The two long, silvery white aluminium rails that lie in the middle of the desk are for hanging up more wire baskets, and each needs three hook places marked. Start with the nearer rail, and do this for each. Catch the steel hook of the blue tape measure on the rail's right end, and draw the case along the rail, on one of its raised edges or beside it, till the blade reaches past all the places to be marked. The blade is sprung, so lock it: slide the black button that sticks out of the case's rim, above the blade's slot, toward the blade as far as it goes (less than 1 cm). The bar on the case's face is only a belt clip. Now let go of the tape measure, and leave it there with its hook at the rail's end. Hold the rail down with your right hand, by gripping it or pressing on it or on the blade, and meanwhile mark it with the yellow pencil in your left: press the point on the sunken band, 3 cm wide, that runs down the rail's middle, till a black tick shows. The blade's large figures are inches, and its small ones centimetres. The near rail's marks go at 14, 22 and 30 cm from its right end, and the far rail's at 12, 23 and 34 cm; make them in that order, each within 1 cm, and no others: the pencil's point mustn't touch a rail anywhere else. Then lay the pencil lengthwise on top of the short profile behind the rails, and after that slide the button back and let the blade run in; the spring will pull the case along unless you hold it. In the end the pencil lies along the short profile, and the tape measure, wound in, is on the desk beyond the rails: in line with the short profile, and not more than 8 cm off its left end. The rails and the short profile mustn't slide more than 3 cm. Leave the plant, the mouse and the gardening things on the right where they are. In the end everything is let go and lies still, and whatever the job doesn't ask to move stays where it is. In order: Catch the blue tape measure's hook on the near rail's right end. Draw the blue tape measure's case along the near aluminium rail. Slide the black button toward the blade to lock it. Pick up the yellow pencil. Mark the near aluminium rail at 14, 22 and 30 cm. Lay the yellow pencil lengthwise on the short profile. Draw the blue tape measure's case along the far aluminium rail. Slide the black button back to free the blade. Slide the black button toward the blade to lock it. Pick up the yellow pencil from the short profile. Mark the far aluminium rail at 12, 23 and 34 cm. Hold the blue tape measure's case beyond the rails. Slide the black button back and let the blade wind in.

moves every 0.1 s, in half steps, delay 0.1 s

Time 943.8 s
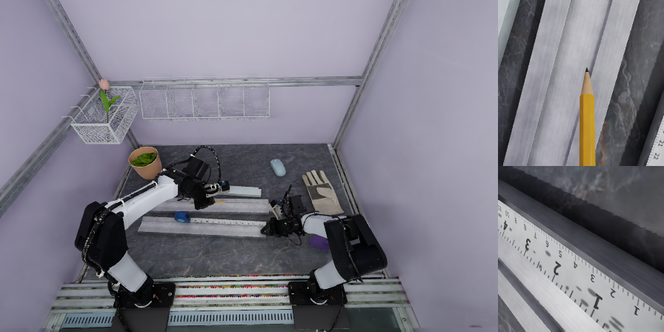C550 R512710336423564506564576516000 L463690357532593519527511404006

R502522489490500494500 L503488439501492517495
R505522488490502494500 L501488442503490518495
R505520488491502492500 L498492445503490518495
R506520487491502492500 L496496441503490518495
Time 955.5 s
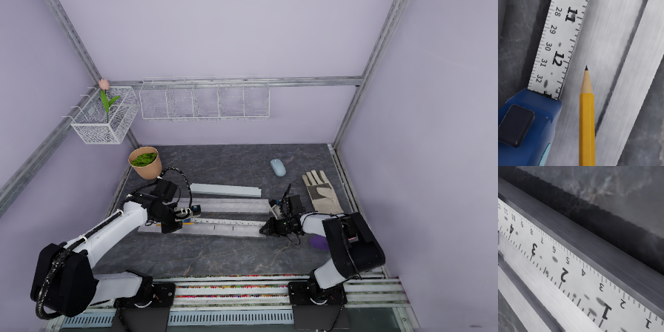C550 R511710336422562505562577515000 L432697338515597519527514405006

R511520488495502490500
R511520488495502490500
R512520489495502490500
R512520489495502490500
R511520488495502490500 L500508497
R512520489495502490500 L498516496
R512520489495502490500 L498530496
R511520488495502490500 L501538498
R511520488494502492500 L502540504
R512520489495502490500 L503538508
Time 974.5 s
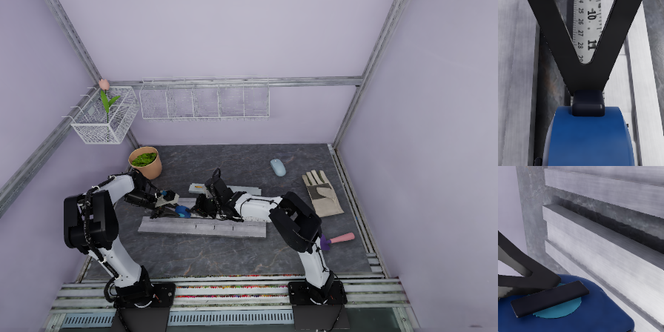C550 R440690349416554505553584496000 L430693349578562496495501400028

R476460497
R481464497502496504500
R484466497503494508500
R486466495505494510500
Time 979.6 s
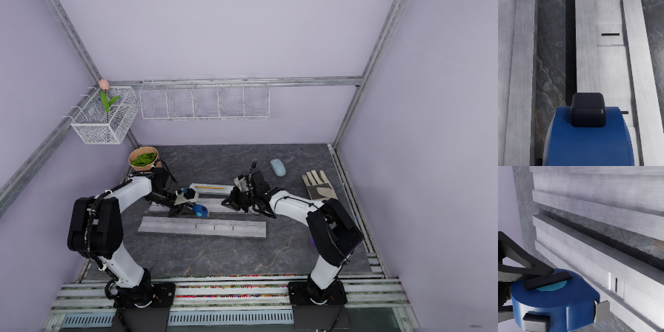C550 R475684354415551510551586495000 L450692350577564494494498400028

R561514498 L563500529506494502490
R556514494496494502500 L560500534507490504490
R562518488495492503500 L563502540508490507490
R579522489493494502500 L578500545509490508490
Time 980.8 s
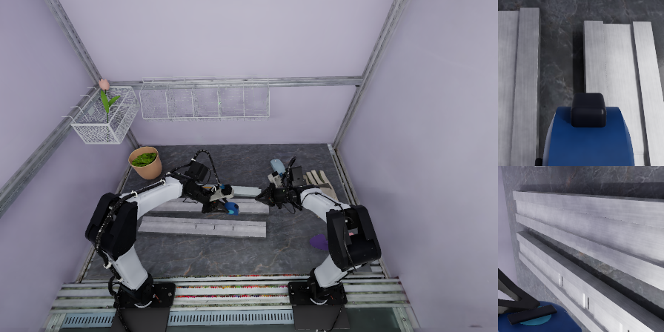C550 R507686361415550517549587494000 L480690351574567491494493400028

R555512489492494506500 L573502556516490503490
R550512491491492508500 L570506554514490502490
R552514490491490508500 L573510556514488505490
R571516496489494509500 L587510561516490503490
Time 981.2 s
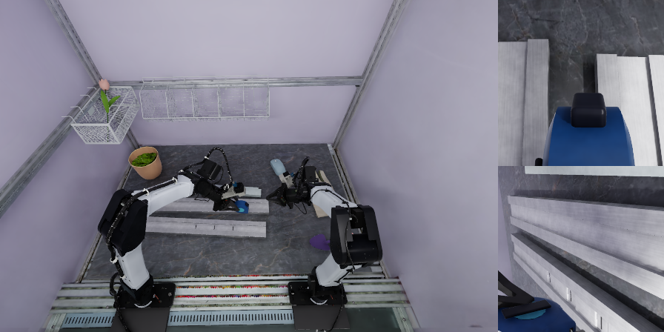C550 R520686363415549518549587495000 L492690354572569491495493400028

R550514491488496508500 L571508552517492502490
R540512485488494511500 L550518549516490500490
R533508484488492511500 L534524549516490500490
R539508489488494511500 L533528550517490499490
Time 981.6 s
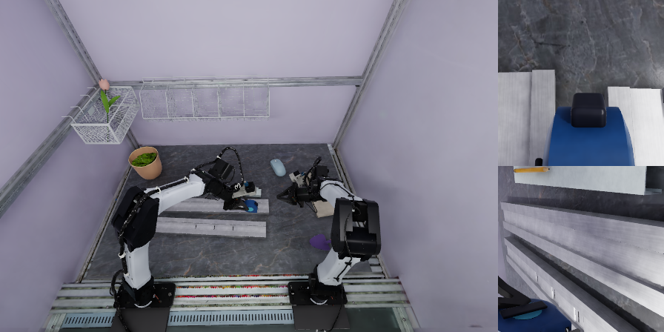C550 R530688364415550519550587495000 L499692355571570491495492400028

R539508492488496511500 L534528549517492499490
R526508486487496512500 L534522546518494497490
R513506485485496514500 L531516543520494496490
R509506487487496515500 L528512544520494496490
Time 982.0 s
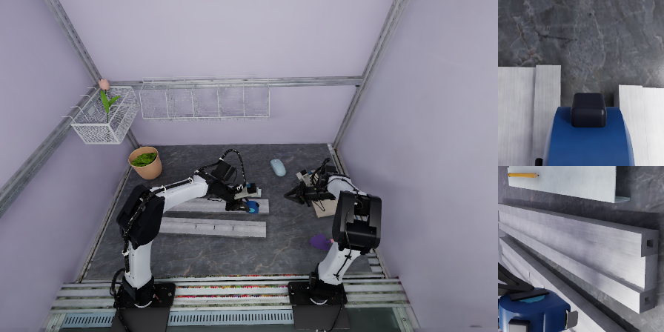C550 R538689366416550519550586495000 L501696355570571491496491400028

R508504488488498514500 L525512544520494496490
R508504488488498514500 L522516541518494497490
R508502491487500512500 L521520537517494499490
R507504492485500514500 L519522536517494499490
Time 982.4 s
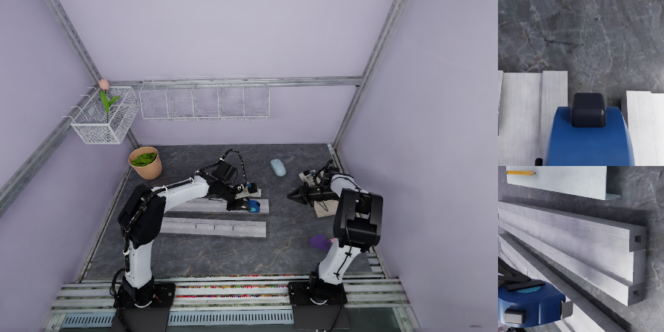C550 R541689366415550519550586496000 L501696357571570493497493400028

R505504491485500514500 L519522536515494498490
R499504489485500514500 L518522534514494499490
R495504488485500514500 L515524532513496501490
R492502491485500514500 L515522529513496501490
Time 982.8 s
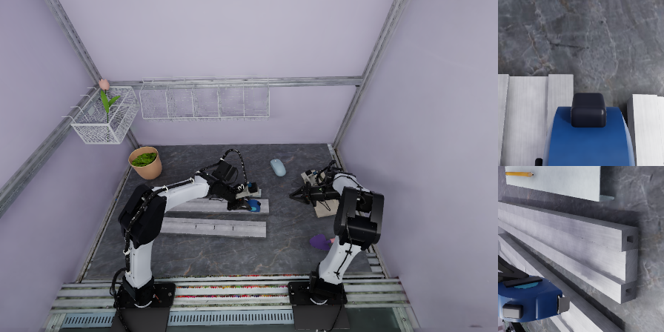C550 R542689366415550519550587496000 L502696357571570493497494400028

R492502491485500514500 L515520529513496501490
R492502491485500514500 L516518530514496499490
R492504491485500514500 L515514529514496499490
R494504492488502511500 L513504525513496498490
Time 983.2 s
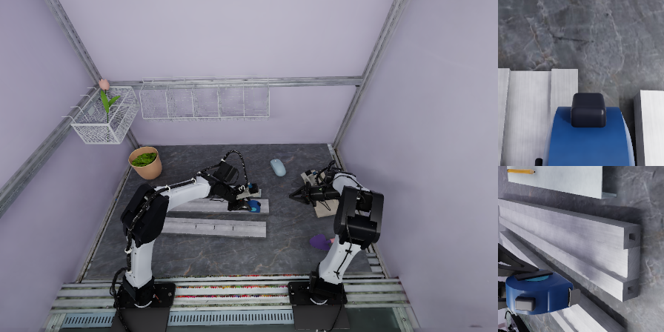C550 R542689365414548517548588494000 L502699359570571495498495400028

R494500495492502509500 L510494519511498496490
R497496497 L508492512507498495490
L503494505
hold
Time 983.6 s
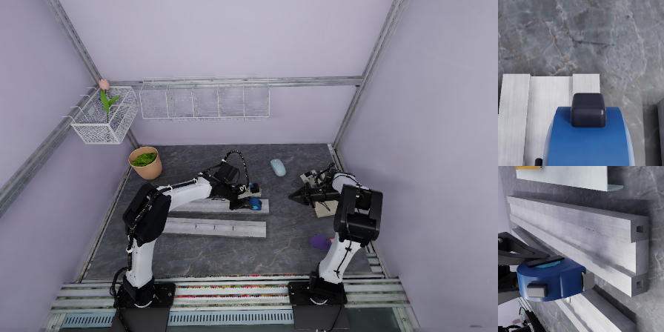C550 R541689365412545516545589492000 L504699361571570499499500400028

hold
L498500496
L498502496
L498502496
L498500496
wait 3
L511502496
L521504497
L548508497
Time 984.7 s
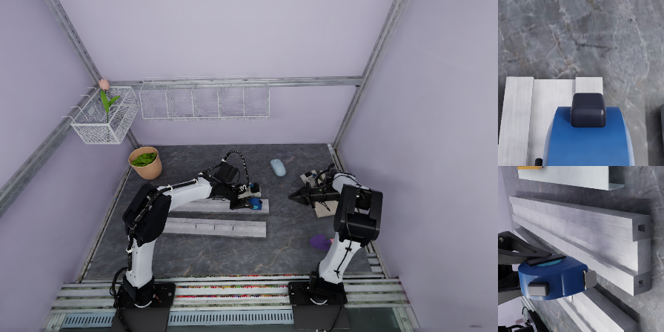C550 R541689365412545516544589491000 L504699360571570499499499400028

L570512503
L570514511
L561512519
L534512522506496500490
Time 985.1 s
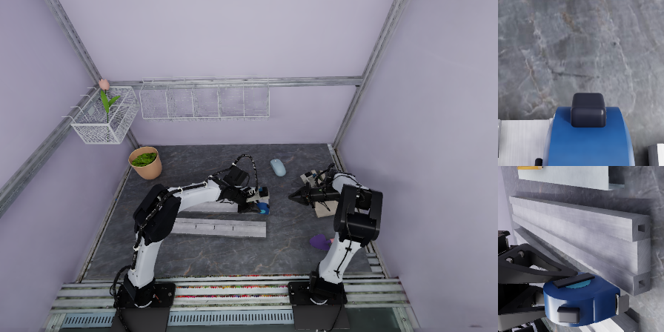C550 R541689365412545516544589491000 L514703357570571495496497400028

L520514526507494498490
L511512523507496498490
L508510521506496500490
L494510516
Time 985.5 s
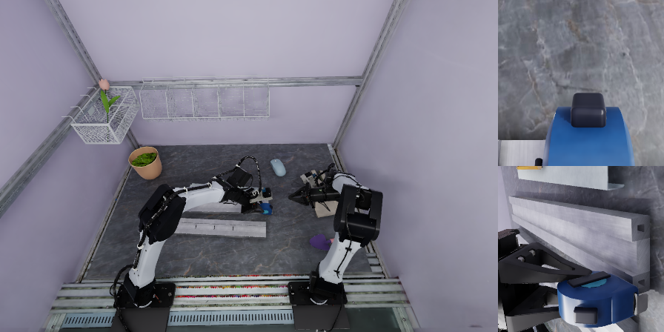C550 R541689365412545516544589491000 L515705359571571497498498400028

L481510515
R477500499498498499500 L466510515
R456498499 L451510510
R430494497501496498500 L435508507
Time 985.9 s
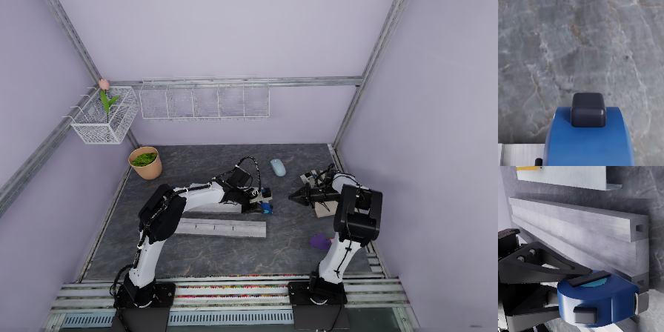C550 R540691364412545515544589488000 L515705359573568497497499400028

R416484501505496497500 L424506508499496507490
R413474508511498496500 L421504508501498508490
R440474517513502498500 L437504505501498508490
R442476521510502498500 L429500504501498508490
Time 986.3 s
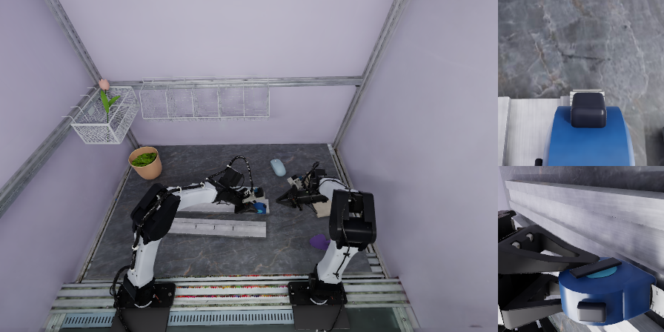C550 R525690361412546510545589490000 L507705360573568497497500400028

R435478520510502498500 L417498504501498508490
R420478515510500498500 L401494503499498510490
R434476511511500499500 L417494504499498510490
R436474518511502499500 L418492502501498508490
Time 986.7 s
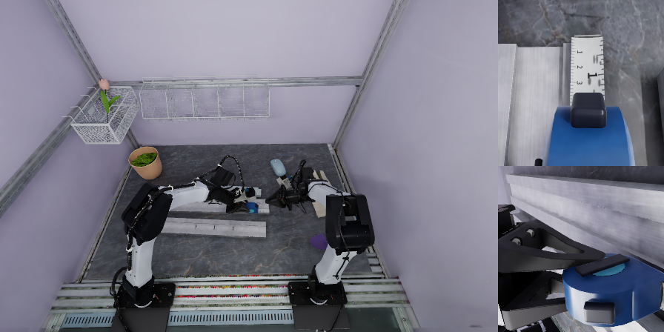C550 R515691361412546507545588489000 L498705360572569498498499400028

R433472521511504499500 L418488499500500506490
R418472518513502498500 L406486497
R433472516513502501500 L422486501
R435470520514504502500 L423486499
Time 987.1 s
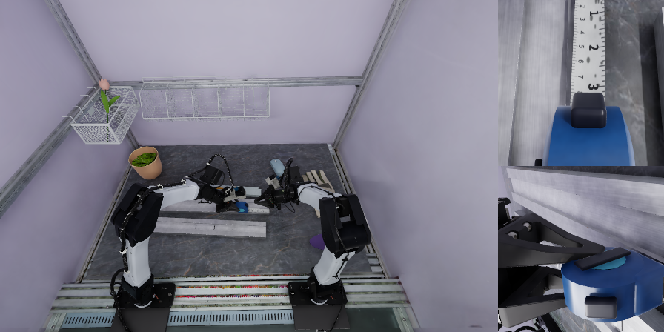C550 R504691360412547505547588489000 L488705361571570498499499400028

R430470521514504502500 L425484495
R416470519514502502500 L413484493502502504490
R429474517513502501500 L426484496
R429474526513504501500 L425484495
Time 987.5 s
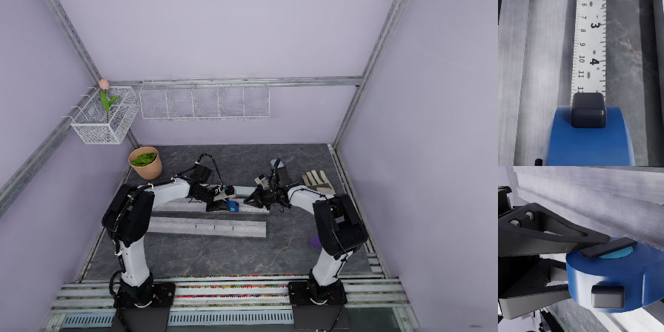C550 R493690359412548504547588491000 L477704361571571499499499400028

R424472532514504502500 L423486491
R408468531516502503500 L411488489
R424468526514502505500 L426488490
R424466526514502505500 L427488489
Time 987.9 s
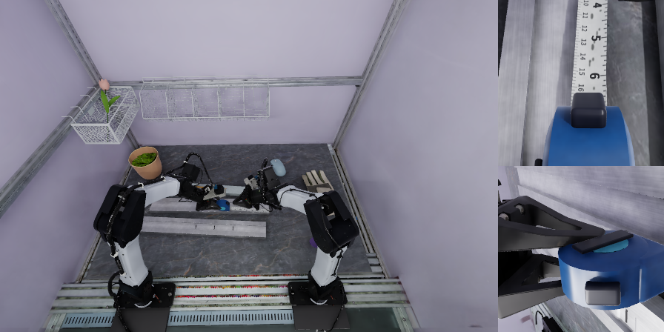C550 R481690358413549502548587491000 L467703362571571500500500400028

R421466529514504505500 L427490486
R407466530516502506500 L416490487497504503490
R421466523516502506500 L428490487
R422466522513502506500 L428490485
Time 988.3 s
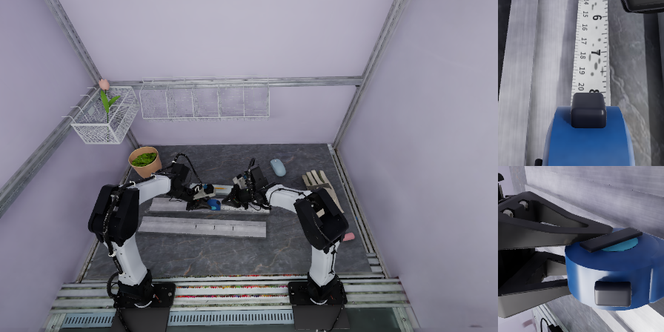C550 R470690359413549500549587492000 L457704362571571500500500400028

R419466525513504506500 L427488486
R402464526513502506500 L416490490
R419466519513502506500 L432488493
R420468518513502506500 L433490494500504503490
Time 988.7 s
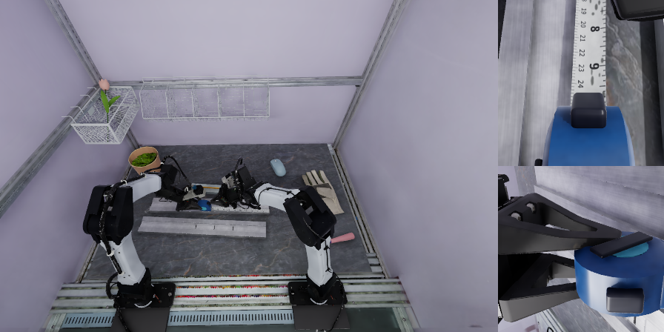C550 R456689358413549499549587494000 L445704362570571500500501400028

R419472519513502506500 L432494493
R408474523513502506500 L423498493
R423476515510502506500 L434502493
R436482513510502506500 L441506488493502502490
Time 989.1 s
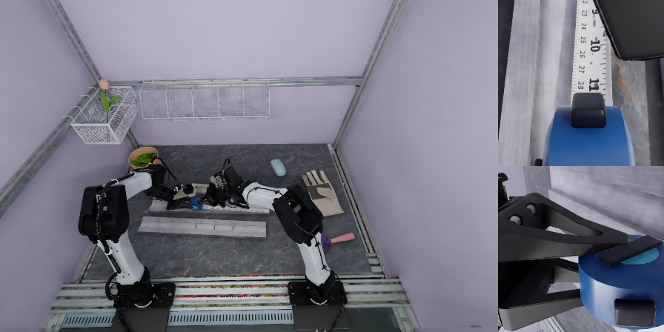C550 R445689359413549498549587496000 L436703363570571502500504400028

R447488517509504505500 L445506486493504502490
R447488520510504506500 L443504489493502502490
R449486516510504506500 L444504491493502502490
R454482513510504506500 L452504487493502502490
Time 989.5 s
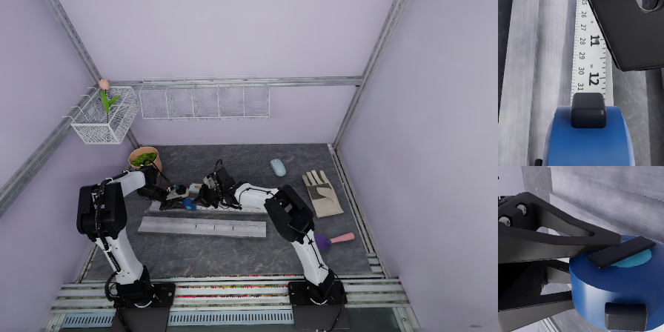C550 R439692359414550498550586495000 L429704363570571502499504400028

R458476514512504508500 L461504487492502503490
R464474516512504508500 L464504487492502503490
R469474518511504509500 L465502488492502503490
R471474517511502509500 L464504490492500503490
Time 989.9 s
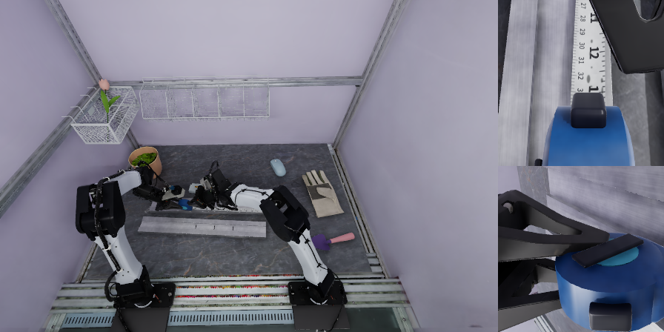C550 R436693359414551498551586495000 L426704363571571502498505400028

R471476515512502511500 L462504488490500505490
R471474515513502509500 L465504488490500505490
R472470513513502509500 L471504488490500505490
R474466514513502509500 L477504487490500505490
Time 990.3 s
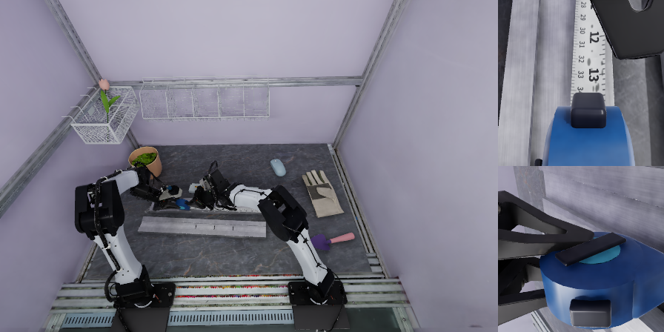C550 R435695359414551498551586494000 L424704363571571502498505400028

R478466516512502511500 L479504487489500504490
R478466516512502511500 L479504487489500504490
R480468514512502511500 L481504488489500504490
R481472513511502509500 L484504488492500503490
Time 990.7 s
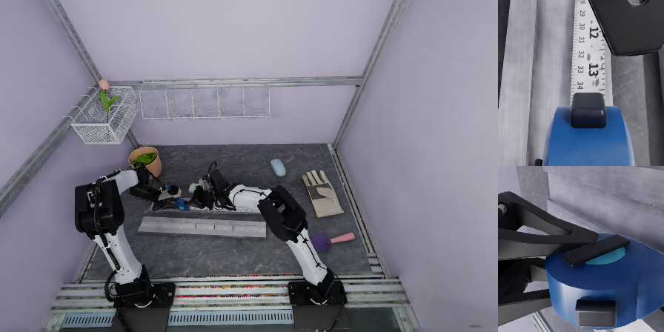C550 R434694360413550499550586495000 L423704363570571501498504400028

R486480509508502507500 L491502489493500502490
R493490505 L495502490
R497498503 L497502497
hold
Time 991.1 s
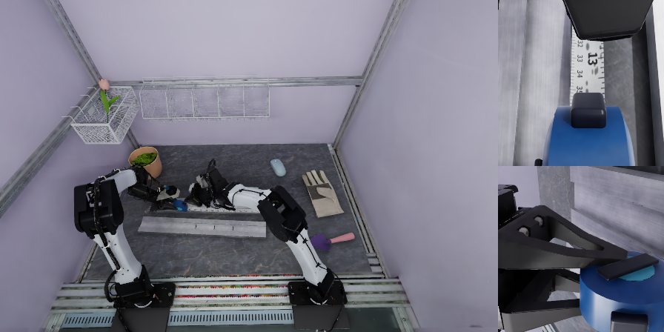C550 R432690361412547502547588499000 L421704361570571499498500400028

hold
hold
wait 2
R490508499
R479514503
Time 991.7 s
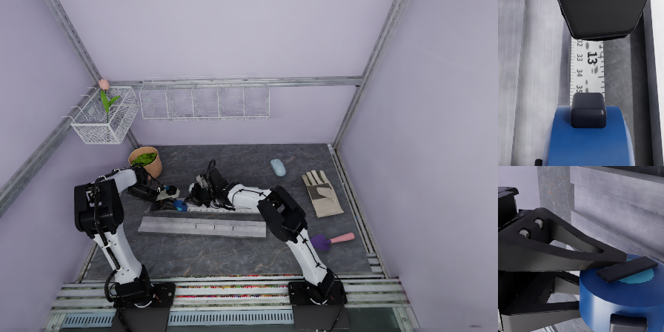C550 R432690361412547502547588499000 L421705361570572498498500400028

R468522503
R462524504
R475516502
R487506502
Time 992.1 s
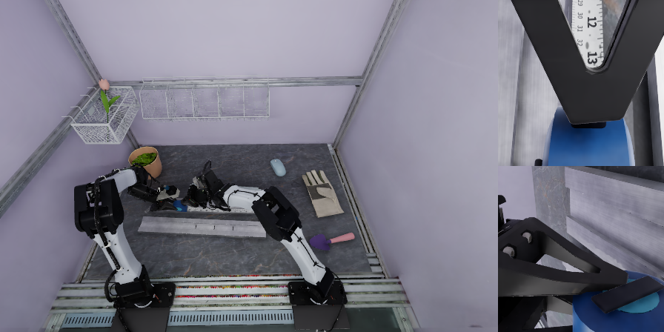C550 R427694362412547501547588498000 L421705361570572498498500400028

R497496503
R500492506
R500494506
R502494504
R502496504
R503500503
R514514502
R526530504
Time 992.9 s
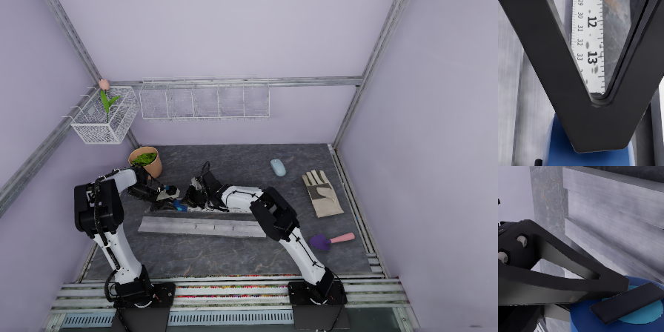C550 R426695362412547502547588499000 L421705362570572499498500400028

R534544501
R540550498
R534544495
R532540494497498492500
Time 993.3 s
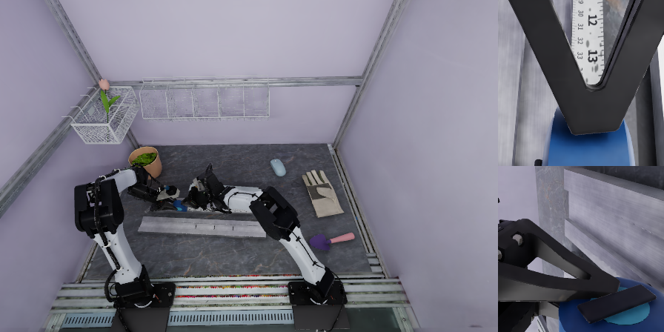C550 R427697362409542502542591502000 L421705362570572499498500400028

R529540494495500488500
R529540494493500486500
R529542494493500486500
R529542494492500485500
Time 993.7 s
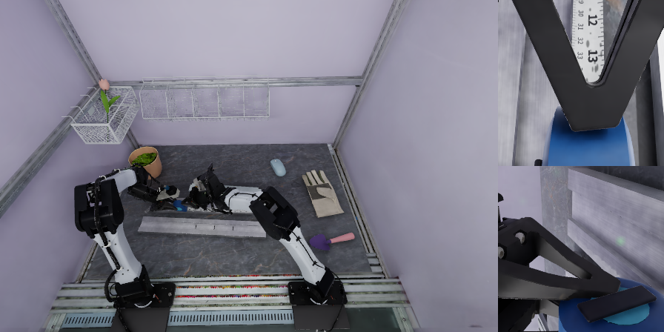C550 R428697362409541502541591503000 L421705362570572499498500400028

R528538493491502486500
R524536491491502486500
R522528493492502488500
R518522495494502489500
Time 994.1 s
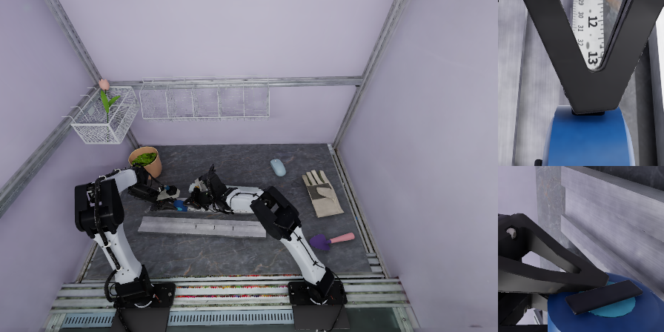C550 R429697362409542501542591503000 L421705362570572499498501400028

R525502493492502491500
R531482490492502491500
R519452490
R495400496509498514500
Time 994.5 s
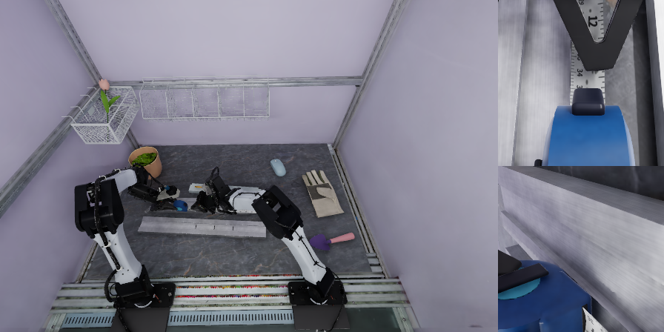C550 R439708360417556499556583491000 L421705362570572499498501400028

R478382504517496523500
R471394506519496524500
R468416506517496523500
R469430505515494519500
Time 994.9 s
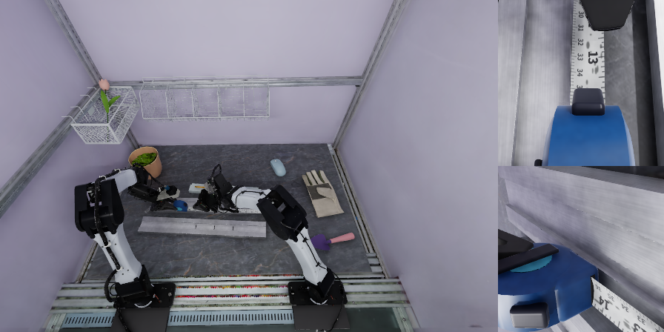C550 R439702360416555500555583492000 L421705362570572499498501400028

R471430506515496519500
R469428508516496522500
R469428508516496522500
R469432508514496520500
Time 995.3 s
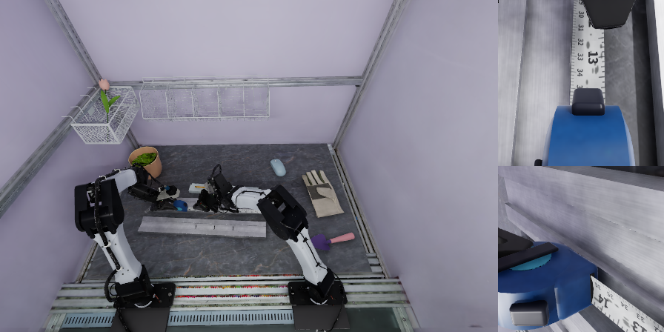C550 R439700360416553500553584494000 L421705362570572499498501400028

R475446504512496516500
R482464503506496511500
R492486501503498505500
hold
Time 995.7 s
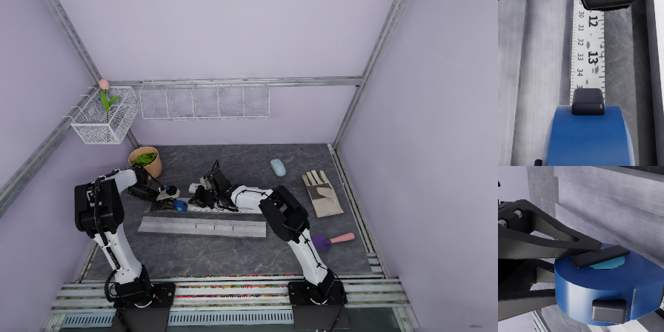C550 R435692361412547501547588500000 L421705362570572499498500400028

R502508501
R503508500
R503510500
R503510500
R503510500
R503510500
R503510500
R503510500
R503508500
R503508500 L501498498500500500523
R503508500 L501498498502500501523
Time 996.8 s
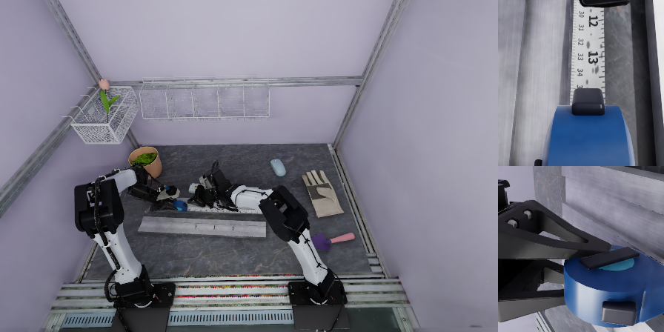C550 R435692361411546502546589500000 L421705362569572499498500400030

R503508500 L501498498500500500521
R503508500 L508496499
R503508500 L513496501
R503508500 L513496501
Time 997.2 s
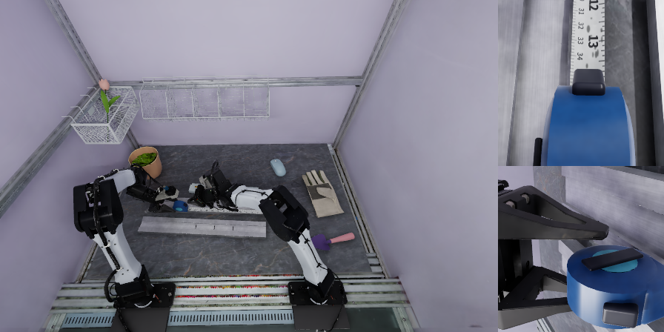C550 R435692361411546502546589500000 L419705361568573499499500400050

R518508500 L507482501
R534506504498500496500 L502468501
R560504505501498493500 L499446502
R580486512505498494500 L496428502
R587470513511496496500 L497422497
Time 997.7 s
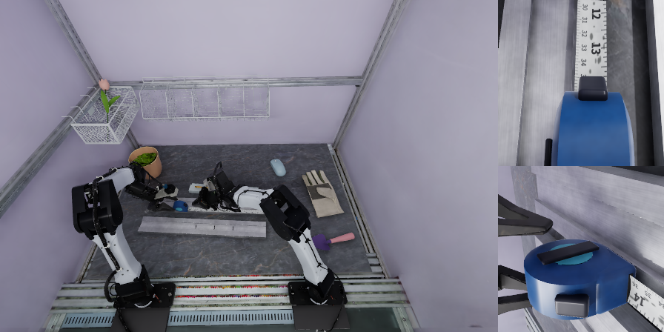C550 R443697361414551501551586496000 L419700363568573500498501400050

R589464511513494498500 L510430501
R585470506513490498500 L522442506497502495500
R587480502510490495500 L532448512494502495500
R561488495508490497500 L529464510494502495500
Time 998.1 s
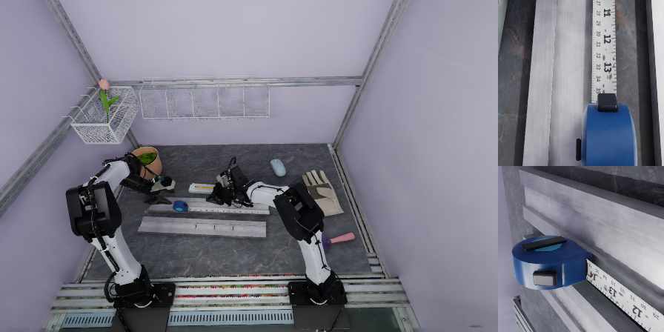C550 R456694365415553503553585499000 L419691365568574501498503400050

R562490493507490495500 L548474518492502493500
R569490494508490497500 L563484529491502492500
R583490496507490495500 L578486542491502492500
R564486497507492498500 L560498534491500492500
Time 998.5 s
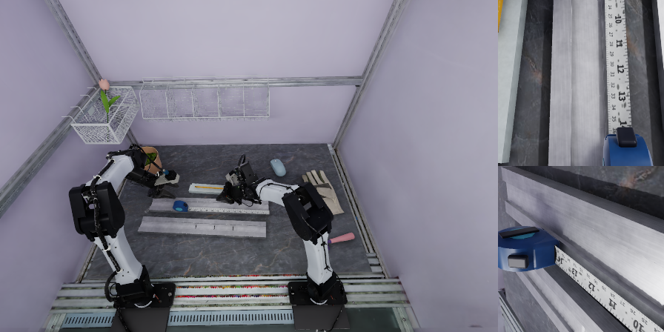C550 R467695366417555502555583501000 L425685369567574501495505400050

R564488497508490497500 L560512534488498492472
R568494493507488495500 L562518541488498492472
R582498492507488495500 L574516558492498493485
R563494492505492497500 L561516546494498492500
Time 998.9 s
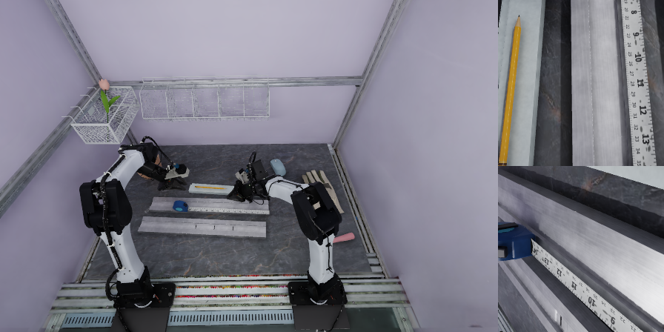C550 R480695368418558503558581504000 L436684375568574498494503400023

R566496492505492497500 L562520544494498492500
R566498489505488497500 L563526550494498492500
R577500491507488495500 L573530562495500493500
R562498490505490497500 L561530546495500493500
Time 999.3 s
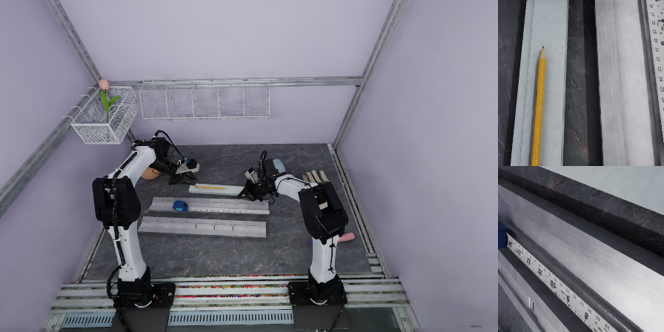C550 R491697370420560503560579506000 L444685382568573498494503400023

R562498490505490497500 L558540537494500495500
R564498487505488497500 L550548537494500495500
R577502488504488495500 L557558547495500493500
R559498491503492497500 L546552535495500493500
